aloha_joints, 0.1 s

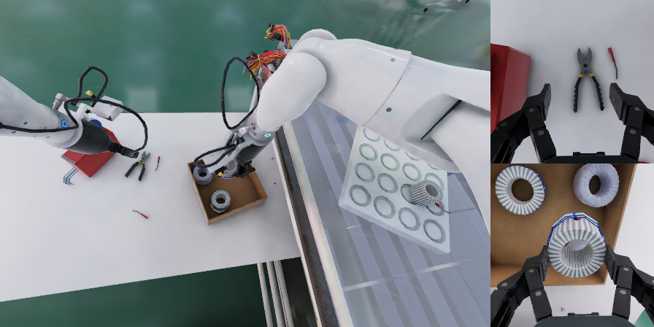R joints 102 -73 -84 72 70 73 -153, 452 -77 123, 15 15 -98, 86 46 20, 62. L joints -111 51 125 -74 102 29 -118, 515 239 106, 36 -13 -92, -38 -92 -2, 66. Camera 147 -4 717, 46 -18 -87, -9 -98 15
[-1.943, 0.888, 2.183, -1.296, 1.782, 0.515, -2.053, 0.67, 1.785, -1.274, -1.474, 1.259, 1.226, 1.277, -2.678, 0.63]

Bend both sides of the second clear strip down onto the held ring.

[-1.894, 0.886, 2.184, -1.334, 1.951, 0.486, -2.236, 0.67, 1.789, -1.280, -1.476, 1.257, 1.230, 1.283, -2.689, 0.45]
